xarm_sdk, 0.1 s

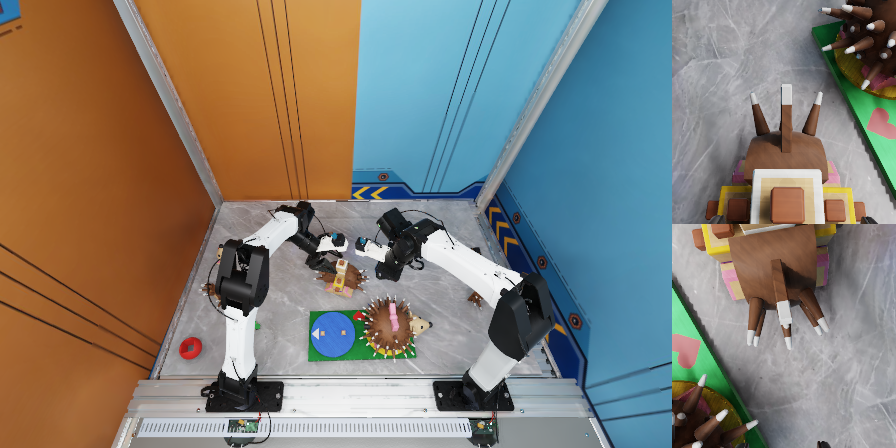R 302 -77 153, 15 26 -95, 90 -44 2, 30. L 352 58 125, -22 -73 -64, -96 29 1, 62. Camera -124 56 884, 65 0 -76, 0 -100 -1
right.set_servo_cartesian([302.2, -77.2, 153.1, 178.9, -17.5, 64.5])
right.set_gripper_position(268)
left.set_servo_cartesian([351.8, 58.1, 125.1, 179.5, -49.9, -106.4])
left.set_gripper_position(548)

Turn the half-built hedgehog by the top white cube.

right.set_servo_cartesian([302.2, -77.0, 153.0, 178.9, -17.5, 64.6])
left.set_servo_cartesian([353.3, 49.9, 119.2, 180.9, -49.9, -107.3])
left.set_gripper_position(546)
